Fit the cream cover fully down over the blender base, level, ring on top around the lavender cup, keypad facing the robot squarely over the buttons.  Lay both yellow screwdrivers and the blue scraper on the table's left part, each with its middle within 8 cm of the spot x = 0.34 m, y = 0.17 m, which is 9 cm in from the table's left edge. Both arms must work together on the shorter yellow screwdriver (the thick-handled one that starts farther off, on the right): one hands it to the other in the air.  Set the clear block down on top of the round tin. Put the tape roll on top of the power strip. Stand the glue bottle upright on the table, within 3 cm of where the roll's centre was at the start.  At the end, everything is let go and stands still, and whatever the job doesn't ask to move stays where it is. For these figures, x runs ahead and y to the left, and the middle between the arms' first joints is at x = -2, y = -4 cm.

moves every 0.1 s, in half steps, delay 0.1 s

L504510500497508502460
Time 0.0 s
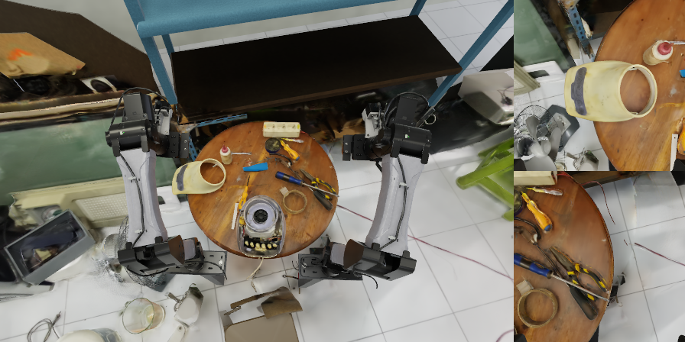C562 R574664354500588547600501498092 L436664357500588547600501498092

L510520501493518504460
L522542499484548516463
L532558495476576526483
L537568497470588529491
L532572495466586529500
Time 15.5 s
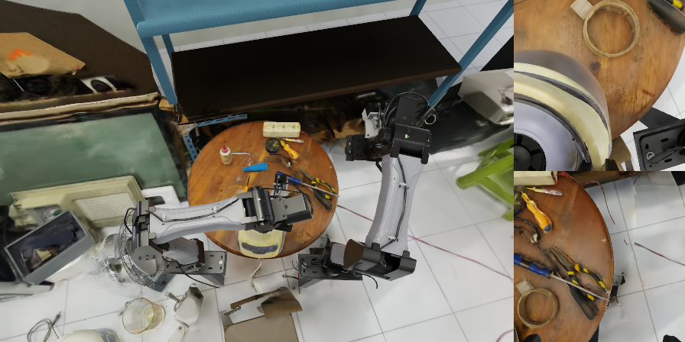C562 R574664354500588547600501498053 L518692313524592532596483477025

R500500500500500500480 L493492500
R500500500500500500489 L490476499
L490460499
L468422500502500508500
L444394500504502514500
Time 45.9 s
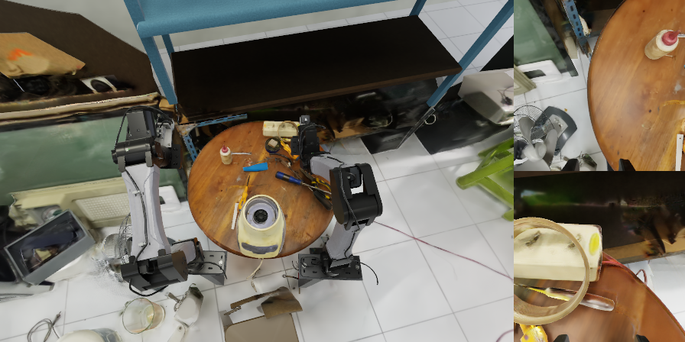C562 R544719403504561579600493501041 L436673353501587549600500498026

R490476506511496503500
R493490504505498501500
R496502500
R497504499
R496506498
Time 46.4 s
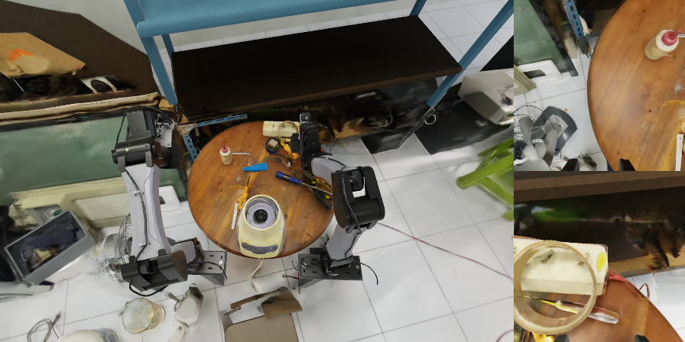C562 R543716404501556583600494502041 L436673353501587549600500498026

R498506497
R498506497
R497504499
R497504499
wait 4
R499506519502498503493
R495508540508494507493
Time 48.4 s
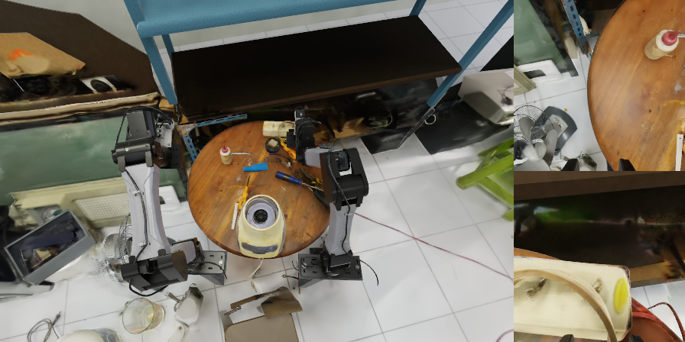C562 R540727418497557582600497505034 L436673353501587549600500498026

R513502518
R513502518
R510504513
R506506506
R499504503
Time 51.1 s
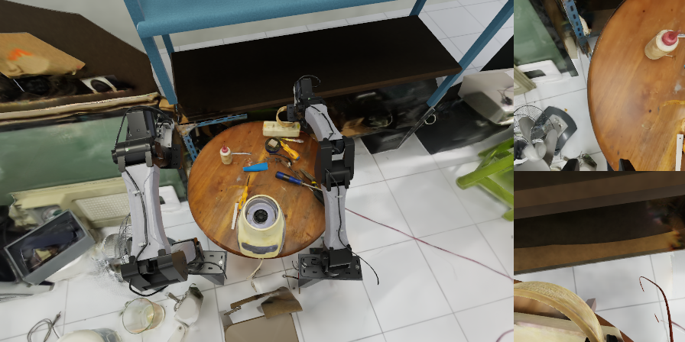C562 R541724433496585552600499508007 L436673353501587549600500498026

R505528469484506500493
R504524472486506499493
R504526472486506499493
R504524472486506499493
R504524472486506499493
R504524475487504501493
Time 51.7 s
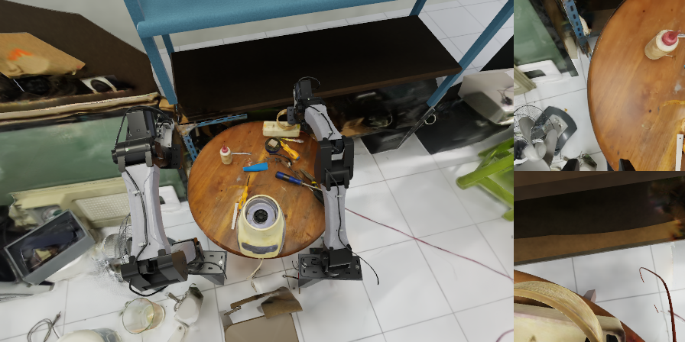C562 R541725431497587549600500507007 L436673353501587549600500498026

R502520480488504500493
R502516487493502500493
R502514492
R500510496
R499504498
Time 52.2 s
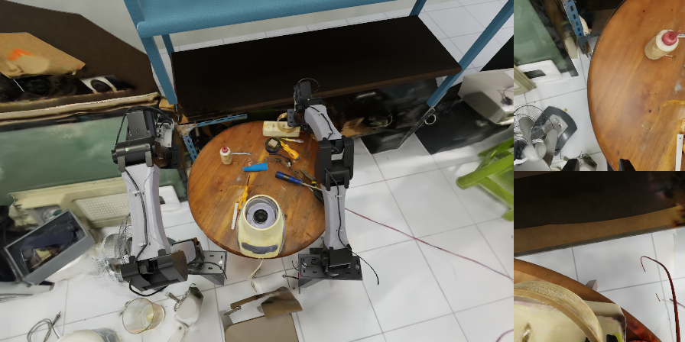C562 R541727429497589546600500505007 L436673353501587549600500498026

hold
hold
hold
R499498503500500500540
R499498503500500500540
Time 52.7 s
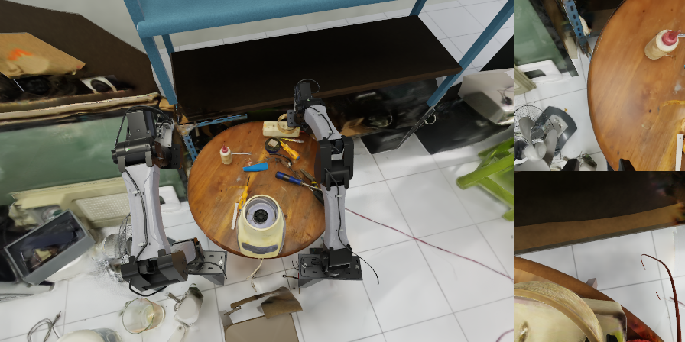C562 R541727429497589546600500505018 L436673353501587549600500498026

R499498503502500499530
R499496503
R500494504
R502494503
R502494503
R502494503
R502476499
R501460495
R497426479500498500500
R495392464497496499500
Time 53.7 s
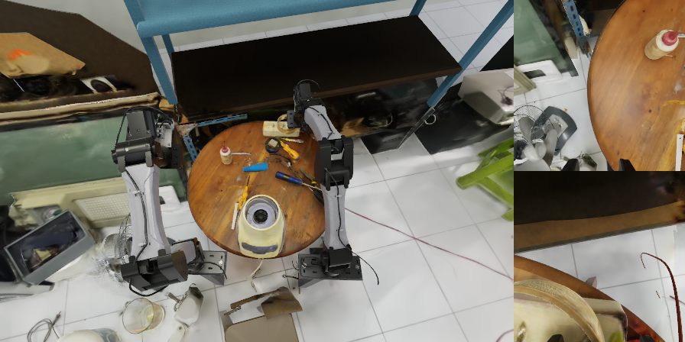C562 R542728427498591542600500505047 L436673353501587549600500498026

R472358456503490501500
R451332452510486501500
R404350442516474504500
R367382434519464505500
R353426414514462504500
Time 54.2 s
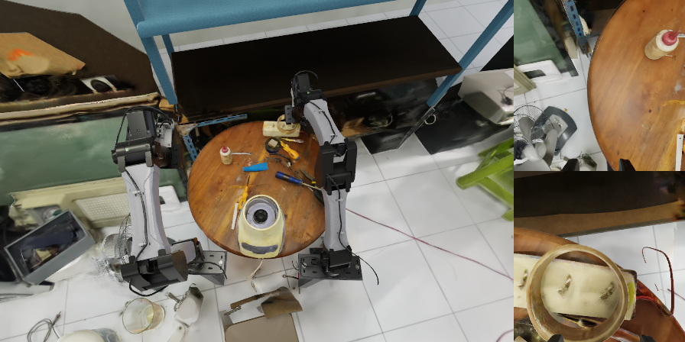C562 R532710419494589545599500513047 L436673353501587549600500498026

R356458408508462502500
R365466412507462500500
R372458415508464502500
R374450414509464504500
R374448411510464506500
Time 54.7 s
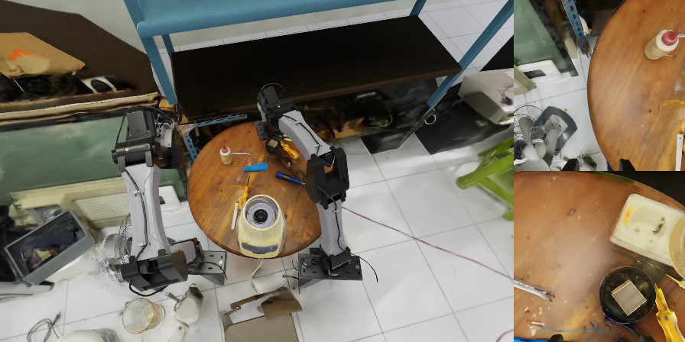C562 R504710399485591538593500537047 L436673353501587549600500498026

R374450411510464506500
R376454410507464505500
R391456424507468505500
R406456434507472505500
R437454463508482507500
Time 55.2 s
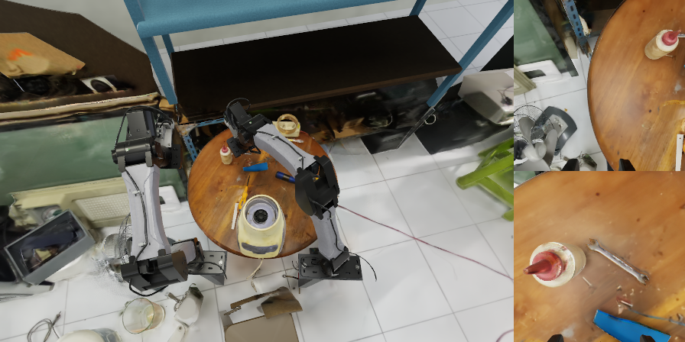C562 R480709383476591534582500557047 L436673353501587549600500498026

R458454483508488507500
R479462496507494505500
R489470497505496504500
R493476495504496502500
R493476495504496502500
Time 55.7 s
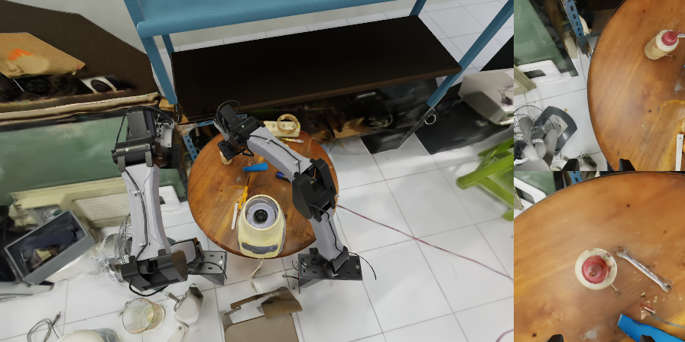C562 R475706381473589536580500560047 L436673353501587549600500498026

R493476495504496502500
R493476495504496502500
R493478495
R494480494
R497484495
R499486498
R500486500
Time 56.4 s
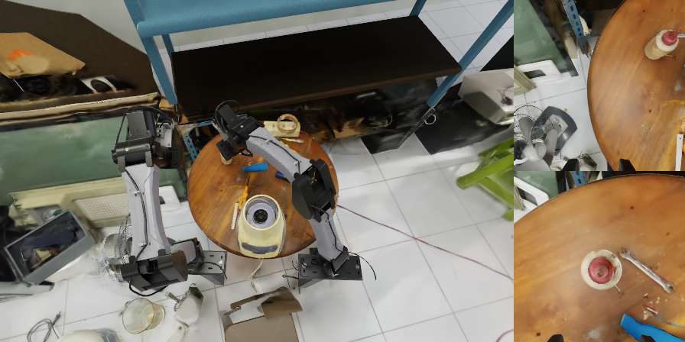C562 R474705380473589536580500561047 L436673353501587549600500498026

R500486500
R502488499
R502490499
R500494500
hold
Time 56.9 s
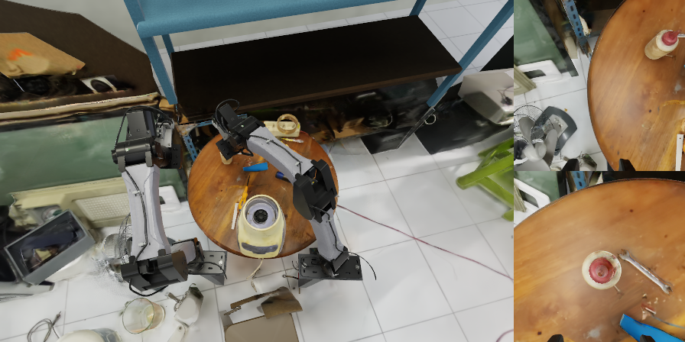C562 R474702381471589537579500561047 L436673353501587549600500498026

hold
R500504500
R500504500
R500504500
R500504500
hold
R500504500
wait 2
R490512515504500502520
R481520527506498506520
R472544539506498506511
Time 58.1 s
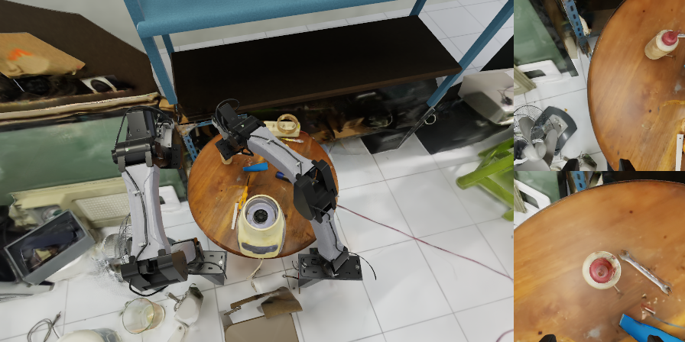C562 R474702381471588537579500561066 L436673353501587549600500498026

R465570551505500504500
R466596552
R469606550
R473592546500502500500
R476578542
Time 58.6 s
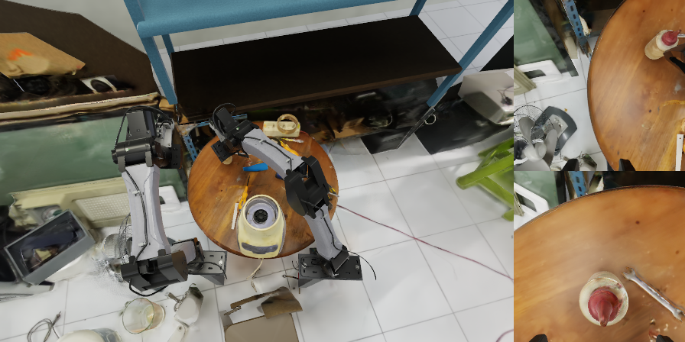C562 R469715386471588537579500562067 L436673353501587549600500498026

R482568533500502500500
R488560528499502498500
R492544523
R494532522
R494528522
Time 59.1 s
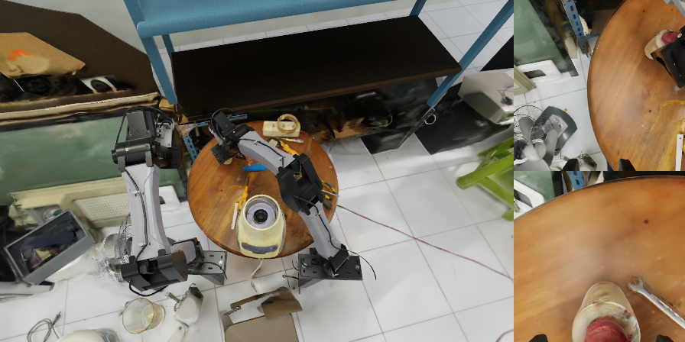C562 R468720387472589536579500562067 L436673353501587549600500498026

R493526520
R493526520
R496526516
R499518510
R499506505
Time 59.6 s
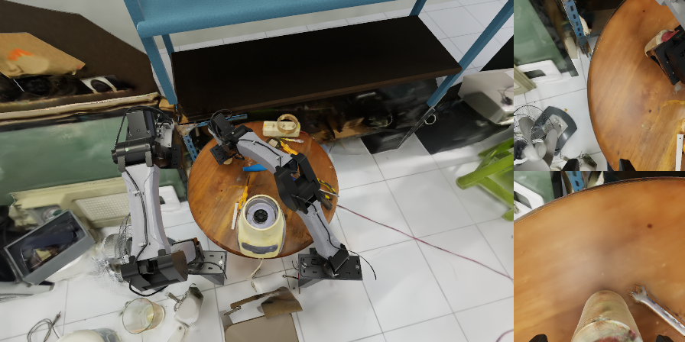C562 R467724389472589536579500562067 L436673353501587549600500498026

R500496504
R502496503
R503498501
hold
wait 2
R502500499500500500460
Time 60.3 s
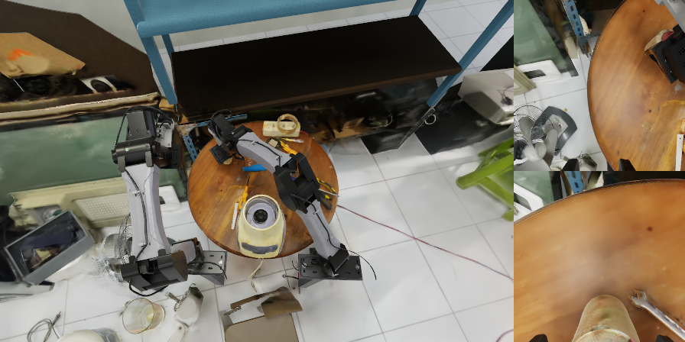C562 R467724389472589537579500561058 L436673353501587549600500498026

R502498499500500500460
R502498499500500500476
R502498499500500500485
R502498499500500500485
R502500499500500500485
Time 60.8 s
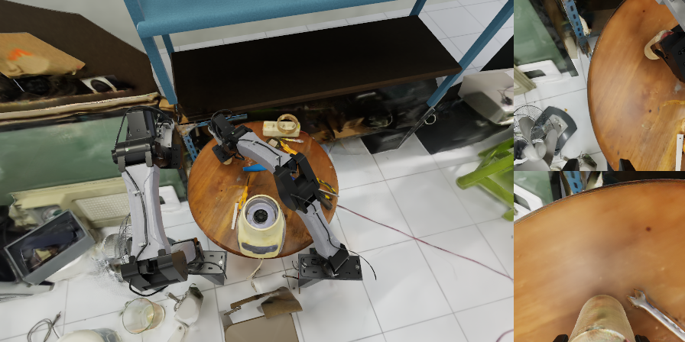C562 R467724389472589537579499561041 L436673353501587549600500498026

R504482495
R505466493
R525432483
R543398475
R579386468505502504490
R603386463512506512490
R631424442508508509490
R632458437506508506490
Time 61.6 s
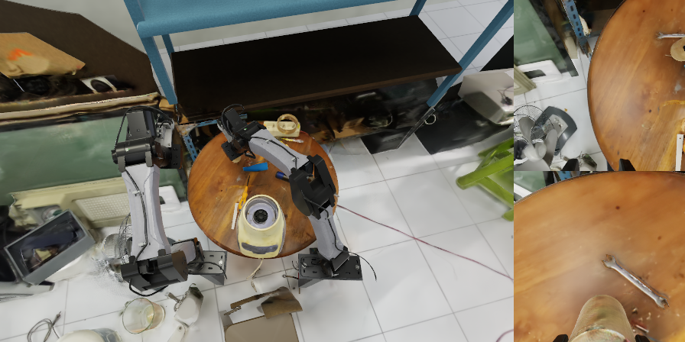C562 R487711382474588539582499557041 L436673353501587549600500498026

R626480427503508505490
R621490418502506503490
R619490406499506503490
R616488398499506503490
R611488392499508503490
